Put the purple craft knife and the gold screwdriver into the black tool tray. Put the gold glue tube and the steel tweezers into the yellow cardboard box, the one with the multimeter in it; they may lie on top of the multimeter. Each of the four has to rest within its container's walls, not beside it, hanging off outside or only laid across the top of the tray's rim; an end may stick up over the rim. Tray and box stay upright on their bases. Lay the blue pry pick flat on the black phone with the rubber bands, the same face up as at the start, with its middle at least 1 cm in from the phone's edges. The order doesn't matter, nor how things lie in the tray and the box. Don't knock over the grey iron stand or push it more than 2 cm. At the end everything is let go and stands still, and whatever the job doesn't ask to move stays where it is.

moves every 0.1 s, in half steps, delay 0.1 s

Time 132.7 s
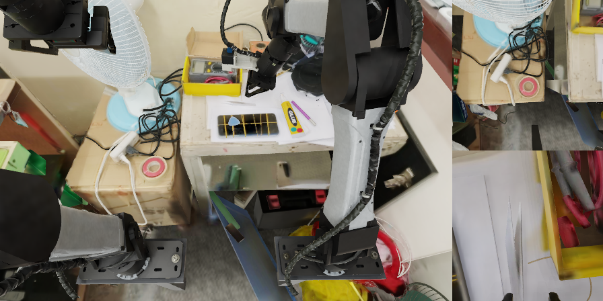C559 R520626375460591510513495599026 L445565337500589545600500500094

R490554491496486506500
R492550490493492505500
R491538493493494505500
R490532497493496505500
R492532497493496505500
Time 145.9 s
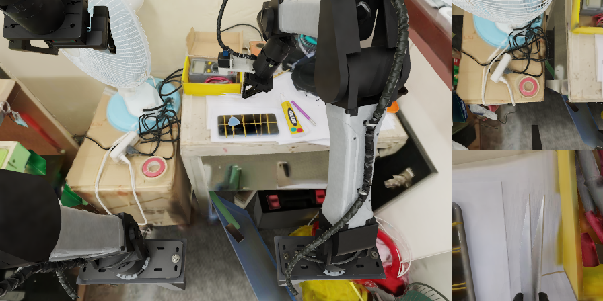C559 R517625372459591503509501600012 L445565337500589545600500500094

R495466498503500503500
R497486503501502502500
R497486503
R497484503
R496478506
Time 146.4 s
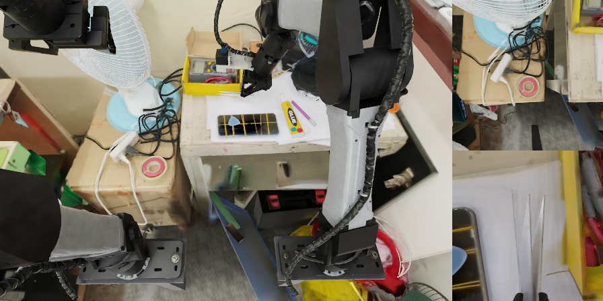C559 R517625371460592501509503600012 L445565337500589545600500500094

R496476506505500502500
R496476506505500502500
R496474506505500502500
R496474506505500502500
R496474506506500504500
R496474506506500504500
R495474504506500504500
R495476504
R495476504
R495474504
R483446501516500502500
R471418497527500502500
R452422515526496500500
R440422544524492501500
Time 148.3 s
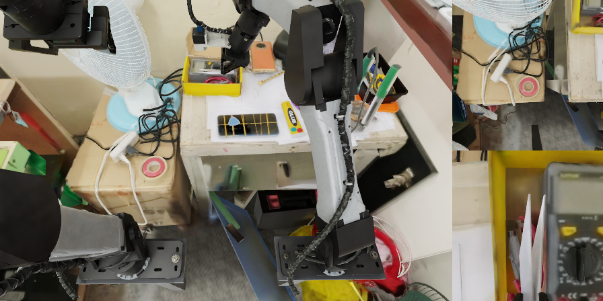C559 R502619387461592507503494600012 L445565337500589545600500500094

R480520499500490500500
R487520495503492501500
R490518502506494504500
R491500510509494505500
R495490515510496504500
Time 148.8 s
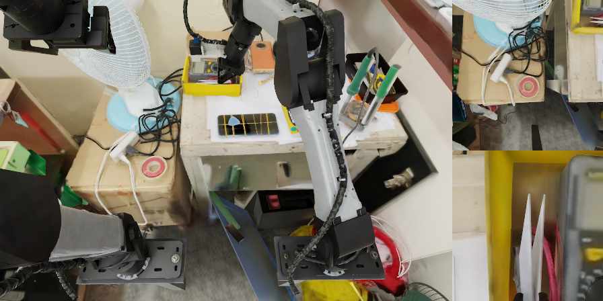C559 R500626385461592502499498600012 L445565337500589545600500500094

R496490512508496503500
R496490512508496503500
R496488512508498503500
R496490512508498503500
R496488512508498503500
R496490512508498503500
R496490512508498503500
R496488512508498503500
R496490512508498503500
R496490512508498503500
R496488512508498503500
R496488512508498503500
R496488512508498503500
R496490512508498503514
R496488512508498503510
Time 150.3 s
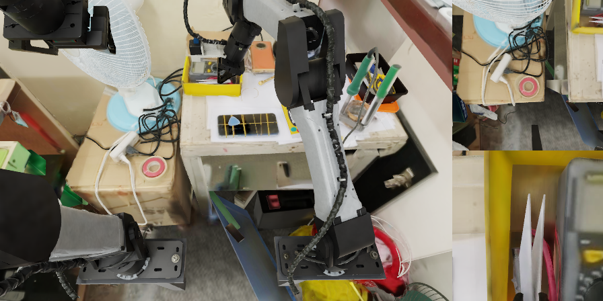C559 R500626386461592502499497600016 L445565337500589545600500500094

R497488510508498503506
R497486510508498503500
R497486510508498503500
R498480512508498503500
R502436510512502504500
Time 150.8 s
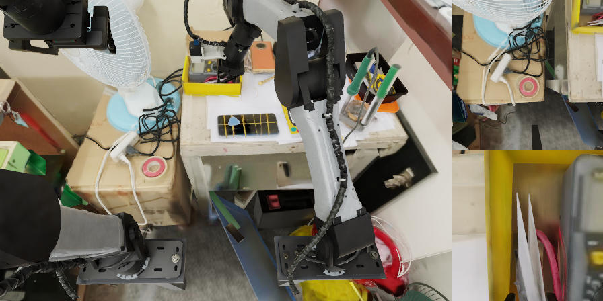C559 R500627386461592502499498600022 L445565337500589545600500500094

R506390510517506504500
R530368499518524501500
R553352482521544498500
R578368464520564496500
R596392465520580496500
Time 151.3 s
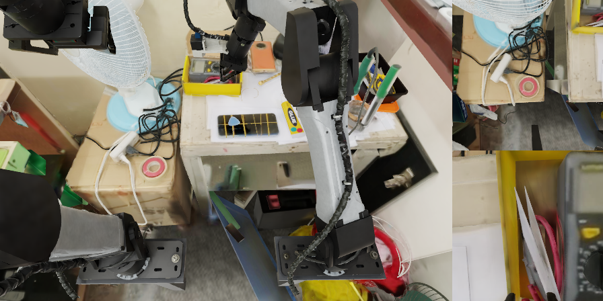C559 R506617380466594508512496599022 L445565337500589545600500500094

R602428475517590495510
R603452482516594496510
R603464482511596495511
R602462480510598498506
R603452482507598497506
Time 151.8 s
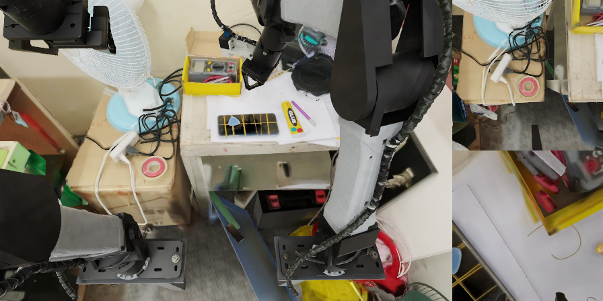C559 R526616369482596520561494579037 L445565337500589545600500500094

R604448479503598497500
R598464479496592495500
R591484469490586496500
R571518469487568495500
R556544473488552496500
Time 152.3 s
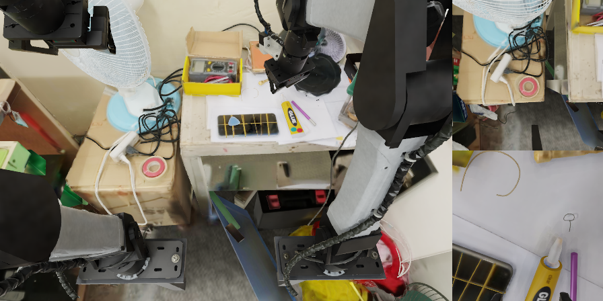C559 R543617364498598518593495537040 L445565337500589545600500500094

R535544486493534499500
R522540500499520498500
R513514512506512500500
R509492516511508500500
R508478519511506500500
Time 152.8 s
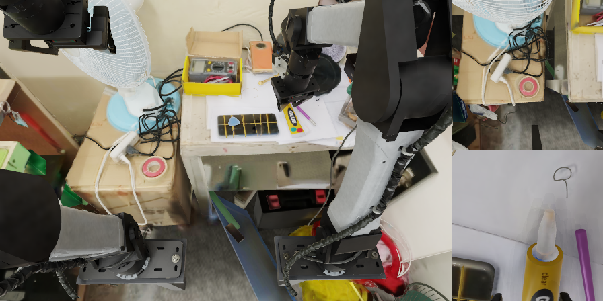C559 R546627360501599511596496526040 L445565337500589545600500500094

R508478514510506498500
R509478511508504499500
R509478511508504499500
R506478510508504499500
R506478510508504499500
R506478510508504499500
R506478510508504499500
R508478510506504500500
R506480508506502500500
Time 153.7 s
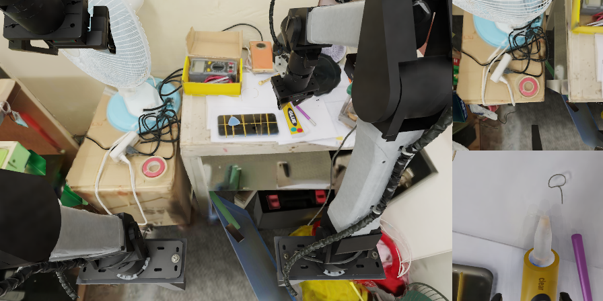C559 R547627361501599512597496525040 L445565337500589545600500500094

R506480508506502500500
R504480509506502500500
R504480509507502501500
R504480509507502501500
R504480509507500501500
R503480507507500501500
R503480507507500501500
R503480507506500500500
R502480506
R502480506
R506494519512502502500
R508508531518504501500
R511520521513504501500
R509526507507502501500
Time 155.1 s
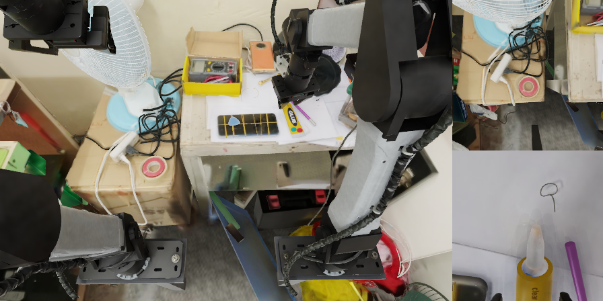C559 R548629363502599516597495523040 L445565337500589545600500500094

R507532501498502501500
R506538498493502499500
R504530498494500500500
R503514501
R502496506503500501479
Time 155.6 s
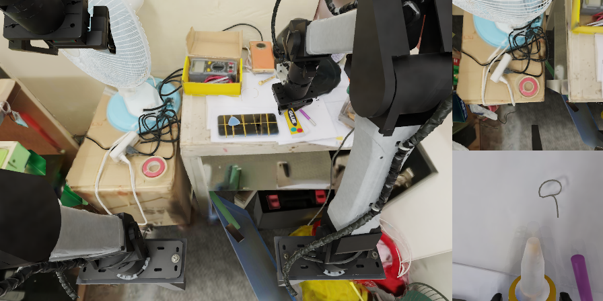C559 R548634362502599514597495523040 L445565337500589545600500500094

R501482508507500501479
R506482508508500499489
R507484508506500498492
R505484507506500498492
R505484507506500498492
R504442505508500499490
R503400501510498498490
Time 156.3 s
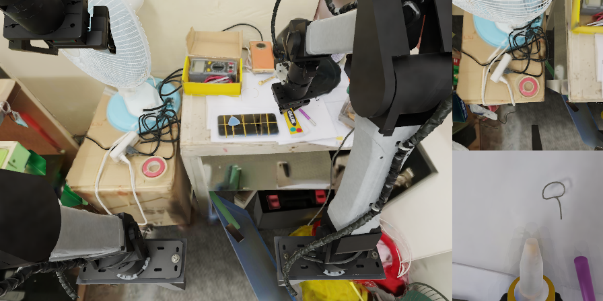C559 R548634362501599514597496523029 L445565337500589545600500500094

R503378501510498498490
R500366504511498500490
R500412500506498500490
R501460491
R501498487495498498490
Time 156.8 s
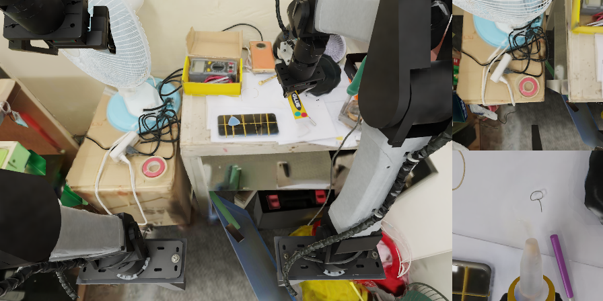C559 R548620363501598518597495522028 L445565337500589545600500500094

R501512491495498498490
R502510495
R502510495
hold
hold
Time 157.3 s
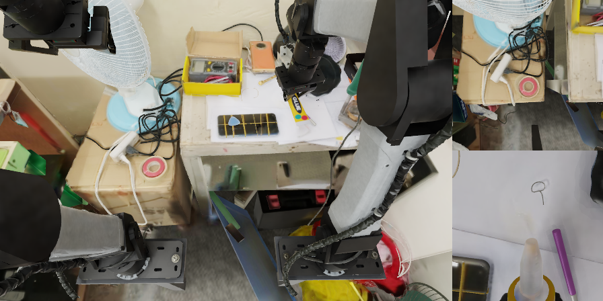C559 R548621362502599515597495522028 L445565337500589545600500500094

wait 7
R483488511501490497490
R465480521503480492490
R434472540506460489490
R410470554509444485490
R398476561511432485490
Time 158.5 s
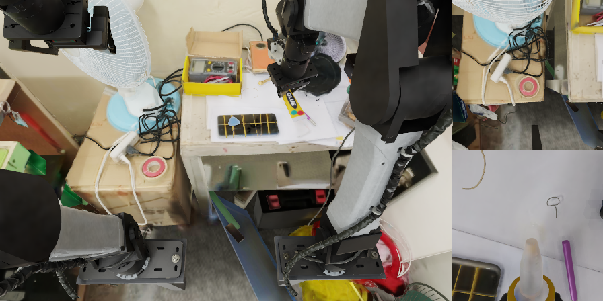C559 R540618367504598519592490538028 L445565337500589545600500500094

R398480561510428483490
R400482562510426483490
R401480564512426482490
R398478561514424486490
R392478559514424488490
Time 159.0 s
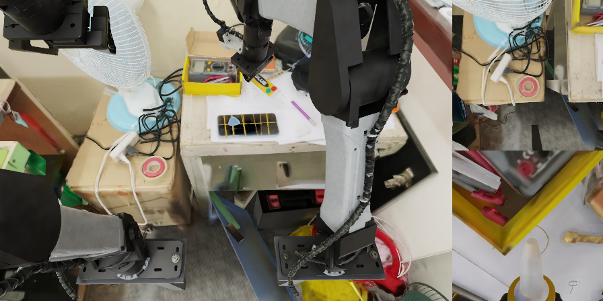C559 R519615381501596528564477573028 L445565337500589545600500500094

R389476556516422491490
R385474556517422495490
R392482548518424497490
R397490544517428499490
R416518537513442501490
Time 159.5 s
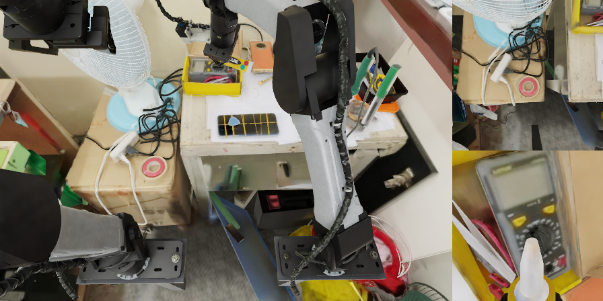C559 R499612392491592538524465591028 L445565337500589545600500500094

R430538535512454502490
R452548526508468503490
R465544525507480506490
R476524521507488506490
R483512518505494507490
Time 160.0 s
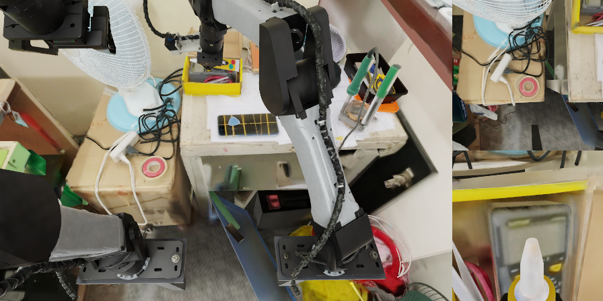C559 R492619396486591539506462592028 L445565337500589545600500500094

R487506512504496505490
R489506509502498506490
R487506505502498506490
R489506505
R489506505
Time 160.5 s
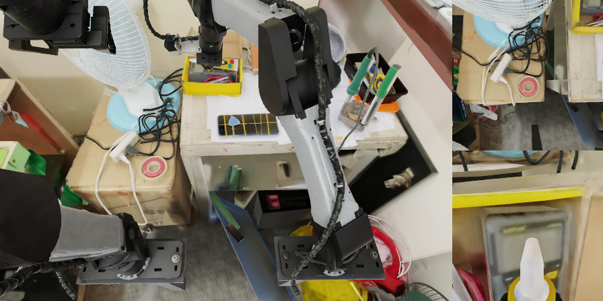C559 R492620397485591540505461592028 L445565337500589545600500500094

R490500506502498506490
R488496507502498506490
R488496507502498506490
R490496506502498506490
R490496506502498506490
R490496506502498506490
R488496507502498506490
R488498507502498506490
R490498506500498506514
R490498506500498506513
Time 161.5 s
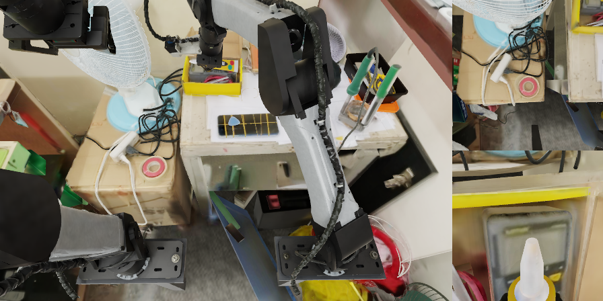C559 R492620397485591540505461592031 L445565337500589545600500500094

R489496505500498506509
R487496505
R487498505
R489496505
R497458499504506509500
R508420494507514512500
R530414488504540516500
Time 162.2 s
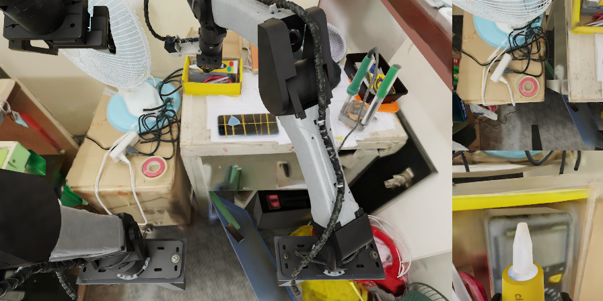C559 R492620397485591539506461592040 L445565337500589545600500500094

R550412486500564522500
R566430488497584525500
R577456492494598526500
R581480493487606527500
R579488492485608528500
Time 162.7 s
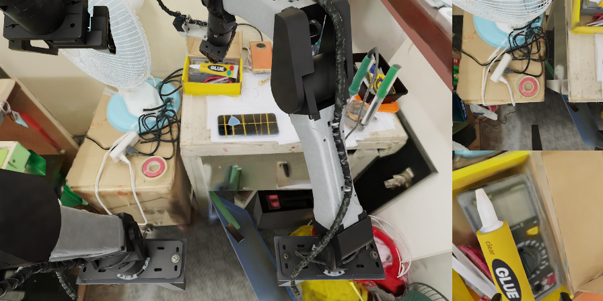C559 R501612395492590542549467581040 L445565337500589545600500500094

R576488490489610531493
R572488492490612532493
R571480493495614535494
R571472493495614536500
R571470493499614535500
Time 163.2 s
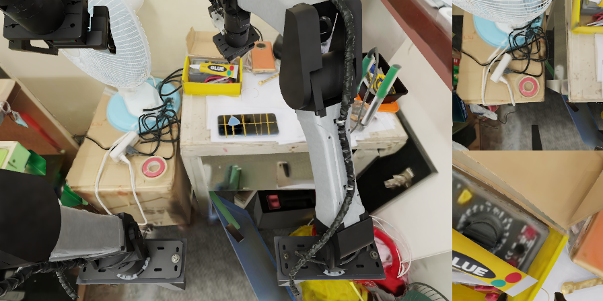C559 R515614394502593536592485535032 L445565337500589545600500500094

R569466493504614535500
R567462494509614533495
R569460493513616531495
R571464495516616528500
R572466496519616525500
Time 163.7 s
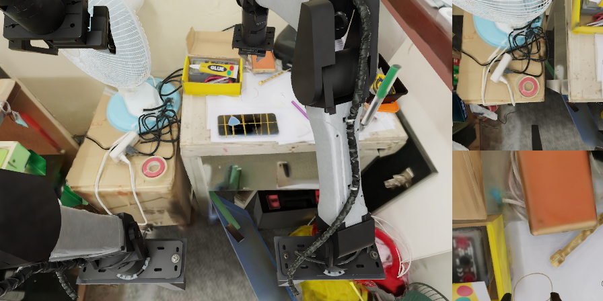C559 R527614393508594532595502470027 L445565337500589545600500500094

R567488501519610520500
R562504505519604516500
R549532508515584509500
R539552512513568505500
R528558515509546501500
